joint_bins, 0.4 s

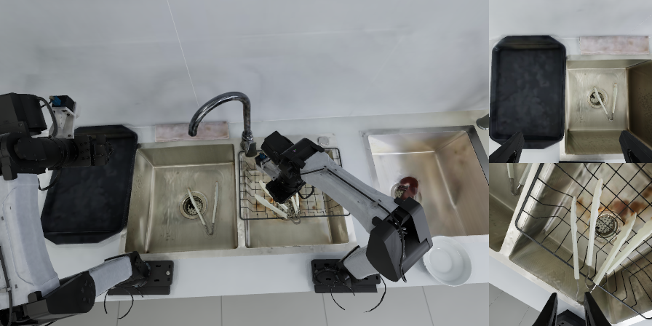R joints 37 96 73 -69 -10 -2, 213 -114 114, -13 12 -98, 61 -78 -17, 28. L joints 14 78 97 -83 5 10, 279 363 312, 45 2 -89, 4 -100 0, 95. Camera 10 -13 885, 37 0 -93, -1 -100 -1

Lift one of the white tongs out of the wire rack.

131 133 122 137 127 128 76 128 128 128 128 128 128 255
